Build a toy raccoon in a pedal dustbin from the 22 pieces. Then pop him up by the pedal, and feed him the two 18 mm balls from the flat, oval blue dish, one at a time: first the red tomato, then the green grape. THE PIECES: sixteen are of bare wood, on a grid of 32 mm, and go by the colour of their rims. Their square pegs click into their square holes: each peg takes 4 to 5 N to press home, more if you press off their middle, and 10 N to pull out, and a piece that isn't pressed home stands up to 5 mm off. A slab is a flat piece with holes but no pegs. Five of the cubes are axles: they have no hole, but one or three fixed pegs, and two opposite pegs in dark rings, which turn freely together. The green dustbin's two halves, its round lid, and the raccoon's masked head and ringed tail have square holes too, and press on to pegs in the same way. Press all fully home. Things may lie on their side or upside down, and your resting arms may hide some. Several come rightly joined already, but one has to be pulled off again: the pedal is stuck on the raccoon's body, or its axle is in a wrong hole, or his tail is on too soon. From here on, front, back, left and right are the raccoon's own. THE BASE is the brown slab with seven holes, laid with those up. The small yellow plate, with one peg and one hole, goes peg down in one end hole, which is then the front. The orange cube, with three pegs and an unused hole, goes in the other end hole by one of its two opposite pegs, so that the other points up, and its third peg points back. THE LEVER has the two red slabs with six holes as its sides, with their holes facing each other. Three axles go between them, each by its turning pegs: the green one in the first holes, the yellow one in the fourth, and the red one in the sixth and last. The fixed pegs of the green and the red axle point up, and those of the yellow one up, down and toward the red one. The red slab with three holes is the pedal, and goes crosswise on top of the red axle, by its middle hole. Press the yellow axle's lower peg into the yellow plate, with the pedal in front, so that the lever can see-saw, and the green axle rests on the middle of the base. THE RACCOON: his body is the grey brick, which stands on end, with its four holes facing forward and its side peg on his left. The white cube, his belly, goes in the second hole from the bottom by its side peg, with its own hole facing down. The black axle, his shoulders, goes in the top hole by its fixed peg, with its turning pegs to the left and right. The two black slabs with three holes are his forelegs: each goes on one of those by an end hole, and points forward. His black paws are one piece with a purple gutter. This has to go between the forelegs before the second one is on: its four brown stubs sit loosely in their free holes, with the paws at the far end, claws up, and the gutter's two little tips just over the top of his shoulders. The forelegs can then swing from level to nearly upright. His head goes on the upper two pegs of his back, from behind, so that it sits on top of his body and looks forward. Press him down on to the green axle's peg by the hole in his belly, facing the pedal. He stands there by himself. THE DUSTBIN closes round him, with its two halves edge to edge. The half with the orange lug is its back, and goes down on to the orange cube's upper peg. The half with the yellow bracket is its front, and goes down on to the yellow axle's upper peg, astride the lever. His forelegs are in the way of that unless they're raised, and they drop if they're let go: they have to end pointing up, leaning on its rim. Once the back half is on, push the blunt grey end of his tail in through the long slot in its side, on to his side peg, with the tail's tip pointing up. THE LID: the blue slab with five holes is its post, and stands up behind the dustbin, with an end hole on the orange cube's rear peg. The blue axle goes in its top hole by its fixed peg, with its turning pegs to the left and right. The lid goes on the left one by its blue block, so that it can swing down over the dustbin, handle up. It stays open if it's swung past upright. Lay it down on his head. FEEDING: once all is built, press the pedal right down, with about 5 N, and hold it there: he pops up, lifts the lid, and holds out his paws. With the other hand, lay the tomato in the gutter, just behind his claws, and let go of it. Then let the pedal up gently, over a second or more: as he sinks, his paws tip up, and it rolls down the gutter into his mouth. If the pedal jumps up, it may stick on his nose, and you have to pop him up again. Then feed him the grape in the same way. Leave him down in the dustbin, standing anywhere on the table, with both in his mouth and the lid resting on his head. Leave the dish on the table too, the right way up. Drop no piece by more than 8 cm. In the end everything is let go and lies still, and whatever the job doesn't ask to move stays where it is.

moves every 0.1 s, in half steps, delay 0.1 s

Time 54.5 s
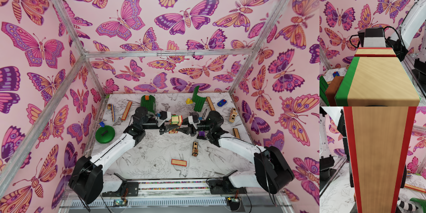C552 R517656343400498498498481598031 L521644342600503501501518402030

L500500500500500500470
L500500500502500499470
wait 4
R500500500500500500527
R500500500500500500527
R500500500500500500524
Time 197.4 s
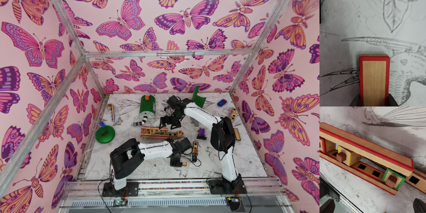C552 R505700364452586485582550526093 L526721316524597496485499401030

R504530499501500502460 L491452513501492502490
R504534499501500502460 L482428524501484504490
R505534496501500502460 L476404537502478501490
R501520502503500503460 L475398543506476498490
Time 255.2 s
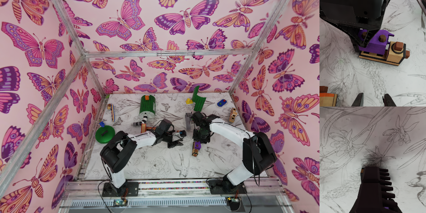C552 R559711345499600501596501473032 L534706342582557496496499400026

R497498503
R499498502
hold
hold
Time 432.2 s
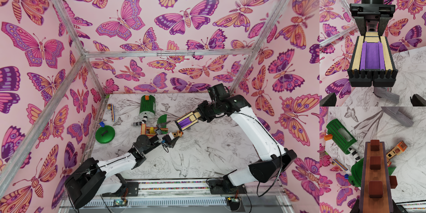C552 R546658362456583533550554432031 L518662343585491553549553430093

R502510499
hold
hold
hold
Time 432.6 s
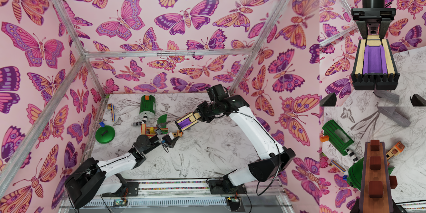C552 R546659362456584532550552431031 L518662343585491553549553430093

hold
L517500509
L535496519501500498500
L548488527
L549468529508498491500
L539454524511496488500
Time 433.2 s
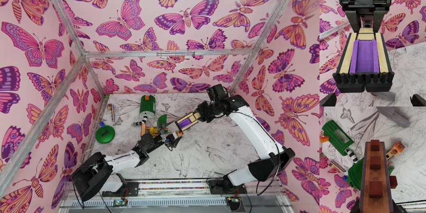C552 R546660363456584532550552431031 L523666345585496552546552428093

L531456520511496488500
L526462517510498491500
L522466518508498491500
L520468517508498493500
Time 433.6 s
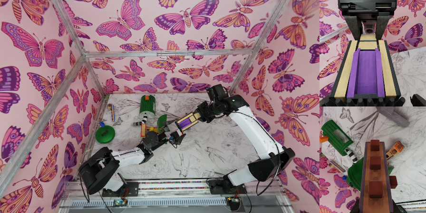C552 R546660362457584531550552431031 L527664348585493553548552429093

L516470512506498494500
L516470510506498494500
L517472509506498494500
L521474513506500494500
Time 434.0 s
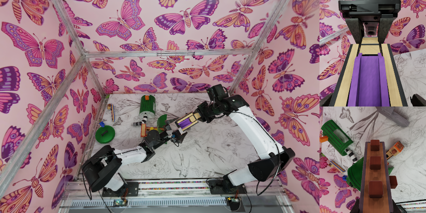C552 R546660362457584531550552431031 L529663350584492553549552430093

L516476510505500496500
L511474507505500496500
L506474505505500496500
L506478505505500496500
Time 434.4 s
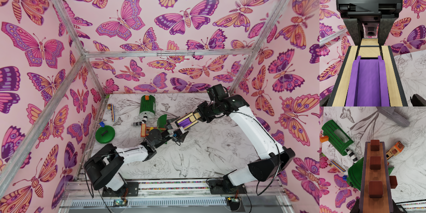C552 R546659362456584532550552431031 L531662351584491553549552430093

L505480503505500496500
L505480503505500496500
L505480503505500496500
L505480503505500496500
L505480503505500496500
L505480503505500496500
L503486503
L502494501
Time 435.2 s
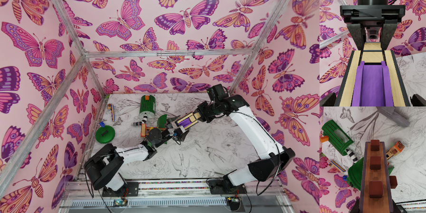C552 R546659362456584532550552431031 L532660351584490553550552431093

hold
hold
hold
L500496500
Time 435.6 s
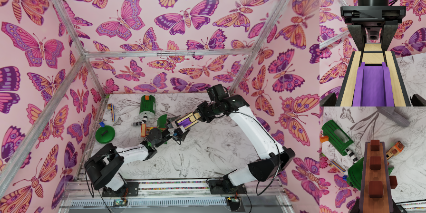C552 R546659362456584532550552431031 L532660351584489553550552431093

L500496500502500499460
L500496500502500499460
L502498499500500500460
L502498499500500500460
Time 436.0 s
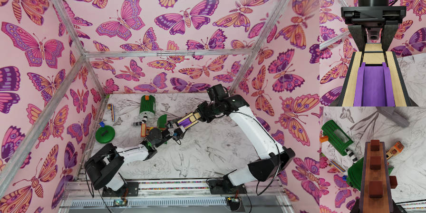C552 R547659362457584532550552431031 L532660351584489553550553431066

L502498499500500500460
L500498500500500500460
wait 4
R500500500500500500525
R500500500500500500525
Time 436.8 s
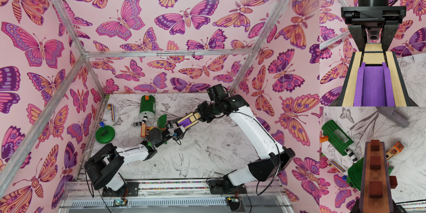C552 R547659362457584532550552431032 L532660351584489553550553431066

R500500500500500500522
R504504499 L499490498
R504508499 L499484498505500494490
R506508498 L499484498505500494490
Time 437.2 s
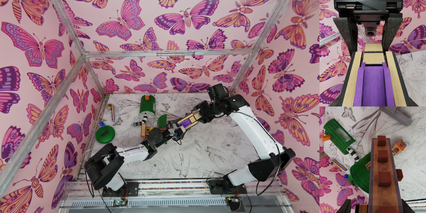C552 R546658362455583532549553431055 L532662352584492553549552430066

R506508500 L499484498505500494490
R506508498 L498484501505500494490
R504508499 L498484501505500494490
R506508498 L498484501505498494490
R506508498 L498482501505498494490
R504508499 L498482501505500494490
R504508499 L498482501505500494490
R506508498 L498482501505500494490
R506508498 L496482501505500494490
R504508499 L496482501505500494490
R506508498 L498482501505500494490
R506508498 L496482501505500494490
R506508498 L496482501505500494490
R506508498 L498482501505500494490
R504508499 L496482501505500494490
R504508499 L496482501505500494490
R504508499 L496482501505500494490
R504508499 L496482501505500494490
R506508498 L498482501505500494490
R504508499 L498482499505500494490
R504506499 L498484499505500494490
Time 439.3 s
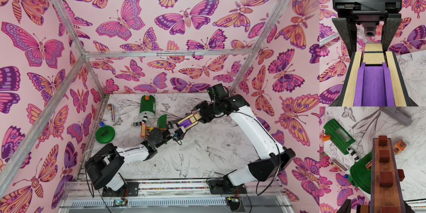C552 R546658362455583532549553431055 L532662351584492553549552430066

R504506499 L498486501
R504506499 L498488501
R504506499 L498488501
R504506499 L498490501
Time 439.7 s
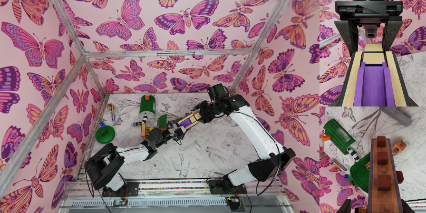C552 R546658362455583532549553431055 L532661351584490553549553431066

R504506499 L498492501
R504506499 L498492501
R518488497500496494500 L495488504498508501490
R534470494499492490500 L492484507495516504490
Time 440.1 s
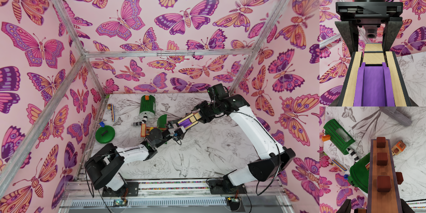C552 R546659363455584532550553431055 L532661351584490553549553431066

R538484509498484480500 L489478504487530506490
R534506521498474471500 L480472498480538508490
R525550528493464464500 L475468480475546508490
R523574533490460461500 L475472466469552509490
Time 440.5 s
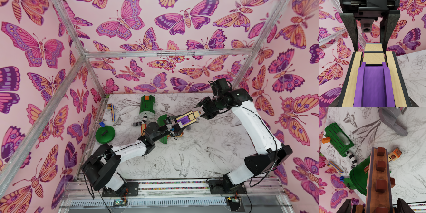C552 R551656366461587531559549436055 L530658355589495544541551424066

R523580535490458461500 L472480456467552510490
R524574537493456464500 L468488451464550511490
R517544522499468475500 L478498456471536509490
R519546521497466476500 L476496455471534507490
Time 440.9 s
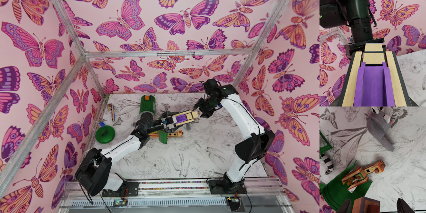C552 R554670373472594518578533447055 L525652352597501526523543413066

R520550523495464476500 L472490456471532507490
R517542520494472481500 L474490468476524505490
R518554519492470480500 L472480469480522502490
R520556517491466478500 L472482463478524503490
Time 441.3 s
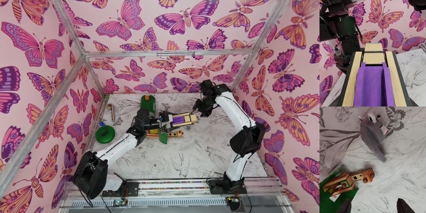C552 R556678377480597513588524459055 L522651349599504514511535407066

R520558519489464478500 L470482463478524503490
R521564521487462477500 L469480466478522503490
R523560514487464479500 L473482466480518502490
R521550508488468483500 L478488469482516503490
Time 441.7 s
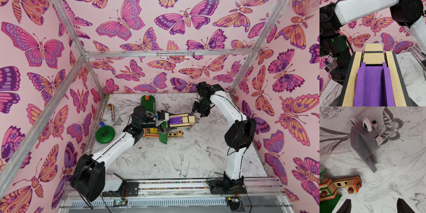C552 R558688382488599506596513474055 L518648346600505505503529404066

R517530501490476488500 L484494476484512503490
R513524500491480490500 L488496481486508502490
R511522501491482490500 L490498486488506502490
R510522499491484492500 L490498488490504503490
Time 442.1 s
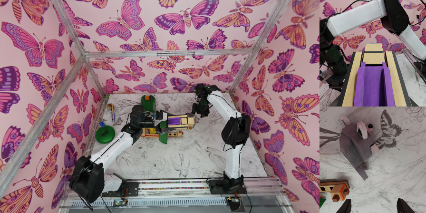C552 R560693383493600502599507485055 L517647344600505500499526403066

R511522495491488492500 L491498490490504503490
R511520495491490492500 L491498490492502502490
R511520495489490493500 L491498490492502502490
R508520493490492495500 L491498492492502502490
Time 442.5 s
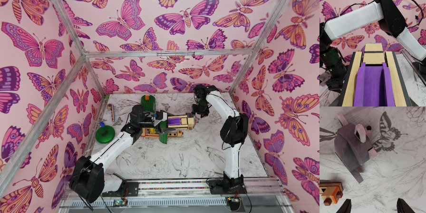C552 R562696384497600500600503493055 L517647344600505499498524403066

R506518494490492495500 L491498492494502502490
R508514493490492495500 L491498492494502502490
R506512492493494496500 L491498492494502502490
R506510492493498496500 L491498492494502502490
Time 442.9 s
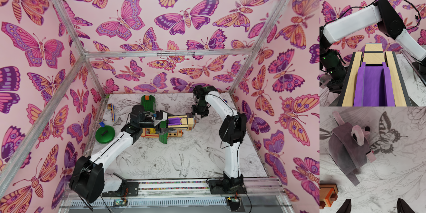C552 R562699385498600498600502497055 L517647344600505499498524403066

R503506491493500498500 L491498492494502502490
R503506491493500498500 L491498492494502502490
R503506489493500498500 L493496492
R503506491493500498500 L496498493
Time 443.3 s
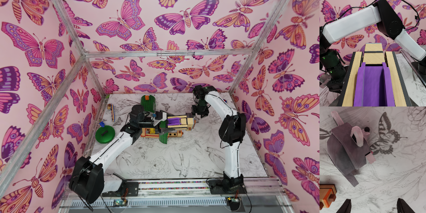C552 R563699385499600498600501498055 L516647343600506499497523403066

R503506491493502498500 L498498494
R503506489493502498500
R503506489493502498500
R503506489493502498500
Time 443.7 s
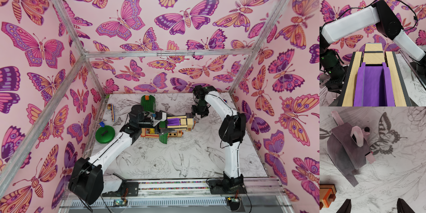C552 R563699385499600498600501499055 L516647343600506498497522403066

R503506489493502498500
R503506489493502498500
R503506489493502498500
R501504491494502500500
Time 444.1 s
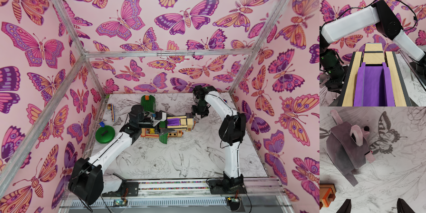C552 R563699385499600497600501499055 L516647342600506498497522402066

R501504496
hold
hold
R498496501
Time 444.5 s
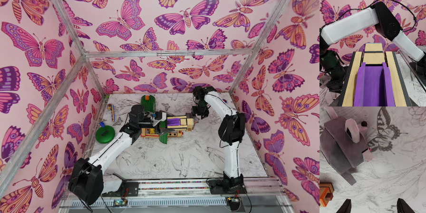C552 R563700383500600494600500499055 L516647342600506498497521402066

R499494502
R499494502
R497496503
R496496501
R496496501
R496496501
R496496501
R496496501
R496496501
R496496501
R496496501
R499496502
R495500506507500508485
R493502511513500515485
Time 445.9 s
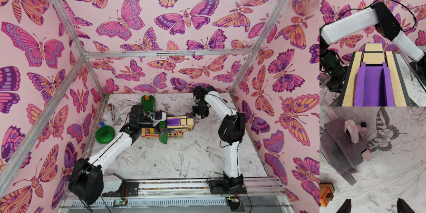C552 R563700384500600495600500498052 L516647342600506498497521402066

R490504514522502525492
R487492521531502534500
R482476529544500541500
R478466538551498545500
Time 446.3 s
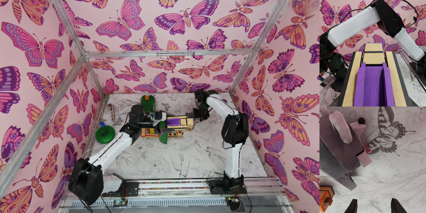C552 R564705382491600497599509495041 L516647342600506498497521402066

R475470535553494544500
R475472535556492546500
R475478528557490543500
R477480526559490543500
